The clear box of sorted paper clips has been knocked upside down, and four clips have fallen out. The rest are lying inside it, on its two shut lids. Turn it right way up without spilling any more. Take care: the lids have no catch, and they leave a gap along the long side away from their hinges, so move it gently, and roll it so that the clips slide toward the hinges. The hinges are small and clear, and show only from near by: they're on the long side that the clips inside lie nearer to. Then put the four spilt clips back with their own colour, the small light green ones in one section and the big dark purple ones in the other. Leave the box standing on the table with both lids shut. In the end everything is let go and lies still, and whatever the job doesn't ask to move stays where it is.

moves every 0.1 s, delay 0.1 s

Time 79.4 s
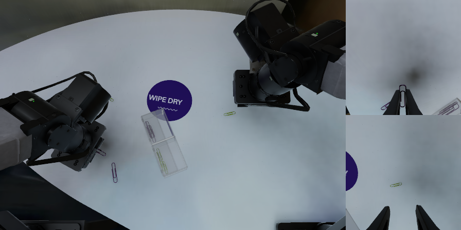C568 R544625312500597525600500500038 L456639286497599512547491588009

L523460514519512514500
L526464517520511514500
L528468519520511515500
L529474520520510517500
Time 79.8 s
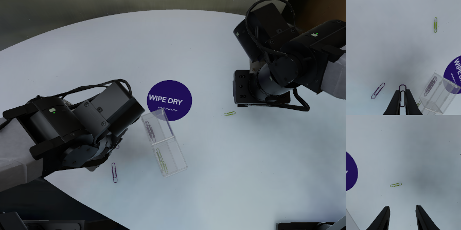C568 R544625312500597525600500500038 L467630290491595531563481576009

L530475521521510518500
L532477522522510518500
L533477522522510518500
L534480522515513517500
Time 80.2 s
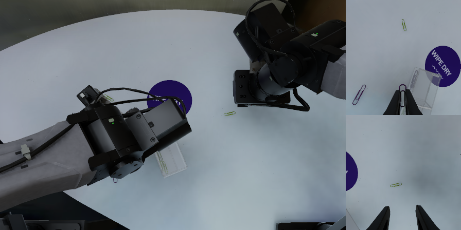C568 R544625312500597525600500500038 L479626295482586549575480563009

L533482521509514516500
L522483517505512513500
L517489512502513514500
L514493508500513514500
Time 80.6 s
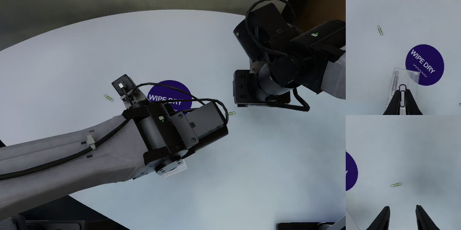C568 R544625312500597525600500500038 L489625300479579557583484553009

L516496507499513513500
L515496506499512512500
L512494504500511510500
L509495503500509509500
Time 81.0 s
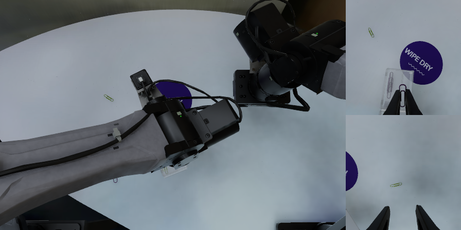C568 R544625312500597525600500500038 L494627302478579557589492546009

L506496502501508508500
L505498502501508507500
L505499502501507507500
L506499503501507506500
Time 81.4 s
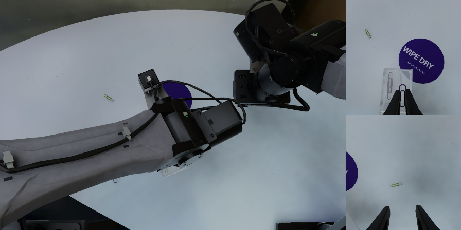C568 R544625312500597525600500500038 L495629302477579557591497541009

L506499503502506505500
L506496503503505503500
L506494503503504502500
L505494503503504502500
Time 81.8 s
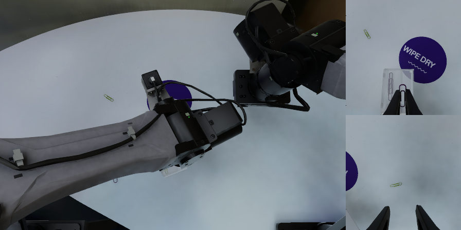C568 R544625312500597525600500500038 L495630302476579557592500539009

L505494502503503502500
L505494502503503502500
L504494502503503502500
L504495502
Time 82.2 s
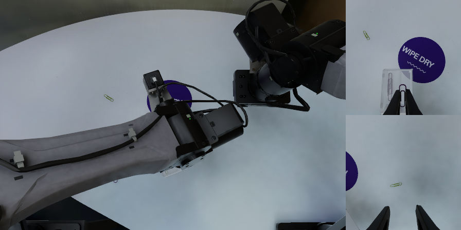C568 R544625312500597525600500500038 L495629302476578559593501537009

L503496503
L503497502
L503498501
L502499501
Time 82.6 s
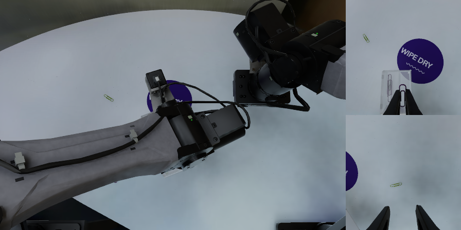C568 R544625312500597525600500500038 L496628303476576560593501536009

hold
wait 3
L500505500499499499500
L500510501
L500513501
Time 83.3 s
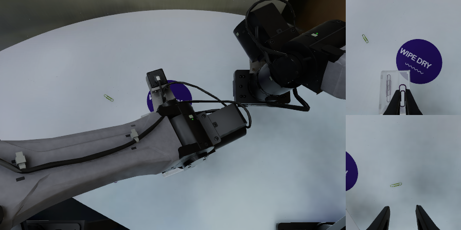C568 R544625312500597525600500500038 L496629303476576560593501535009

L500514501
L498514500
L496515499
L495518498
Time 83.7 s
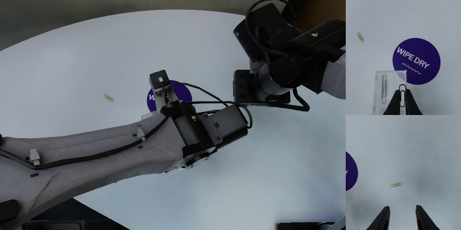C568 R544625312500597525600500500038 L498631304477576561594499535009

L494520497
L493520497
L493518497
R500500500499494500500 L494513497
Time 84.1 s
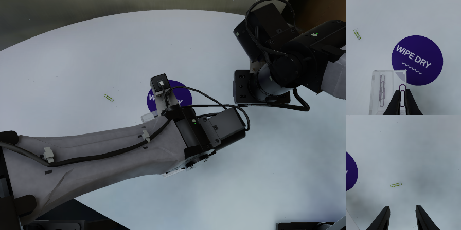C568 R544625312500597525600500500038 L498634304477576561594500535009

R500500500498488499500 L494510498
R499500500498481498500 L494509498499499501520
R498500500498477497500 L493509497499499501520
R499500501497474497500 L493513497498499501512
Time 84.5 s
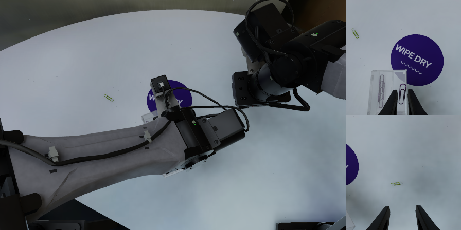C568 R543625311498597524599499512038 L498635304478576561594499535022

R499500501497473497500 L492516497
R499500501497473496500 L494514498
R499499500497473496500 L496509498
R499500500496472496500 L497493498
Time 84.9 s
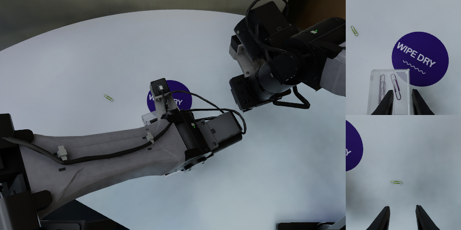C568 R542625311496598521592496540038 L497638304477576560594500535028

R499500500496472496500 L496479497
R499501499496472496500 L492475499495495497500
R499501498496473497500 L489472501491490494500
R499502498495473497500 L478474506487486489500
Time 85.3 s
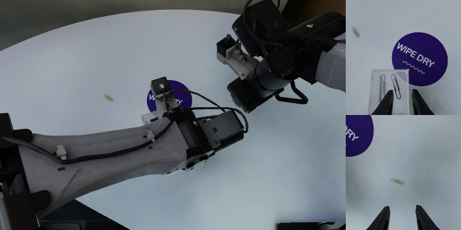C568 R541626311495598517580494560038 L497636304476577559593501536028

R499503498495473497500 L466477510484482487500
R499503499496474497500 L457482511483482486500
R500503498496476497500 L458487510483483486500
R500502498496480498500 L466490506485487487500
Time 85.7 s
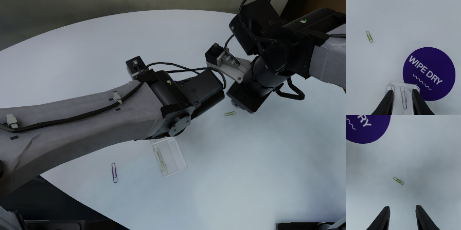C568 R540627311494599513561493579038 L487632311475586545585497552028

R500503498496481498500 L467494505485490488510
R500503498496481498500 L467496505485491488510
R500504497496482498500 L466496506485492488505
R499504497496481498500 L465496507485491487500
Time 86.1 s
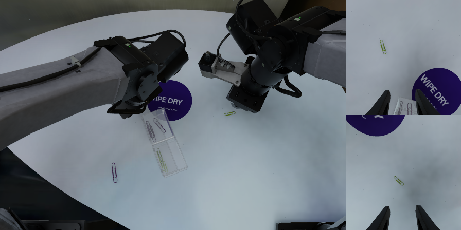C568 R539628311495599510543493590038 L474634318479593529575496566038

R499505497496480498500 L467497506485491486500
R499505497496482498500 L474496505487492487500
R499506497495481498500 L480498504487492487500
R499506496495481498500 L486501501486492487500
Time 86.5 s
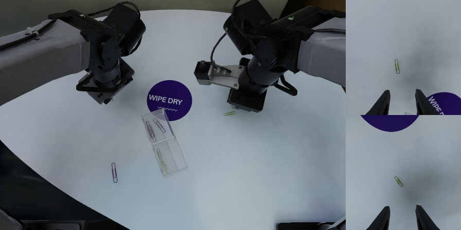C568 R539630311496600508528493596038 L463634323484597519567496575038

R499505496495482498500 L488506499485493488500
R499503495496487499500 L492506494487495490500
R499505495496484498500 L497506491487495490500
R499508495495480498500 L500504490487494489500
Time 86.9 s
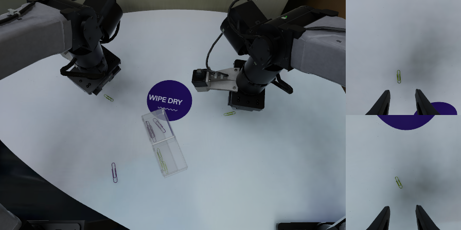C568 R539632312497600506512494599038 L457636325492599509559498581038

R500508496495484498500 L502503492489495491500
R500508495495484498500 L501501490491496493500
R500507496496484498500 L503498489493498495500
R499507496496483498500 L504497490494498496500
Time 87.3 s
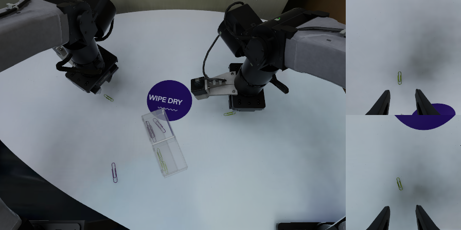C568 R539634311499600503496497600038 L457638326496600504557499582038

R499506496496487499500 L503497491495498496500
R499507496496487499500 L503497491495498496500
R499507497497486499500 L502498492495498497500
R499506497497488499500 L501498495497498498500
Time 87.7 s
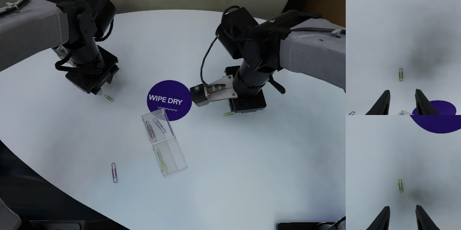C568 R539637311500600501483499599038 L458637324498600500557501582038

R499504498498492499500 L500499498
R499502498498496500500 L499501498
R499501499
hold
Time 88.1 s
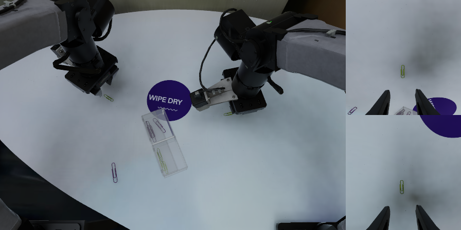C568 R539637311501600500478500597038 L458637323500600499556501583038

hold
R500501498
R500501498
R500500498
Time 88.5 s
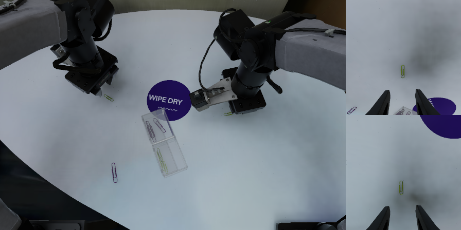C568 R539638311501600500477500597038 L458637323500600499555501583038

R500500498
R500500498
R501500497
R501500497
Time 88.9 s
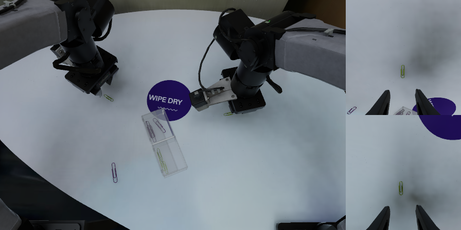C568 R538638311500600500477500597038 L458637323500600499555501583038

R501500498
hold
hold
hold
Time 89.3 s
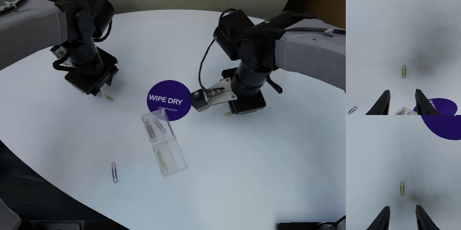C568 R539638310500600499477501597038 L458637323499600498555502583038

hold
R499508501500499499500 L500507504
R497516502 L501515506
R497523502 L501522507
R496524503 L502526507
R496521504503499501500 L502522507
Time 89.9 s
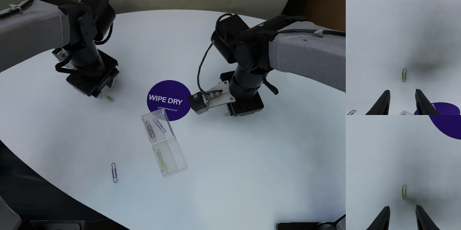C568 R539641310502600496476504597038 L458641323499600497555503583038

R497519504503499501500 L502518508
R498518504503499501500 L502515508
R498516503503499501500 L502513507
R499515501503499501500 L501513505
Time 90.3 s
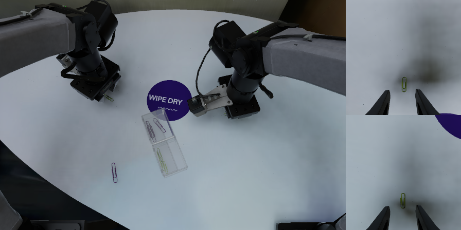C568 R538646310502600496476504597038 L458646323499600497555503583038

R499515500503499501500 L501512504
R500515500503499501500 L500512502
R500513501503499501500 L500510502
R499510501503499501500 L501508503
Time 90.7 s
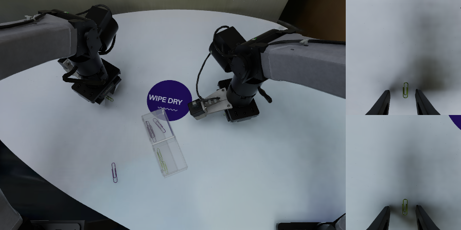C568 R539648309502600497476504597038 L457648322499600497555503583038

R500508501503499501500 L501505504
R500508501503499501495 L501504504502499500495
R500508501503499501495 L501504504502499500495
R500508500502499501494 L501504504501500500494
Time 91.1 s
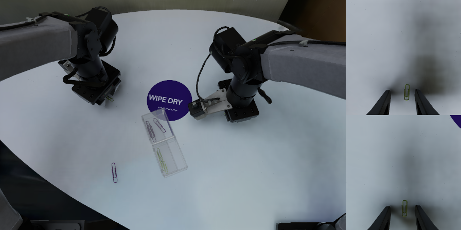C568 R539648310502600497476503597033 L457649322499600498555502583033

R500508498502499501494 L500504503501500500494
R500508498501499501494 L500504502501500500494
R501508497500499500494 L500504502501500500494
R501507496499499500494 L500504501500500500494
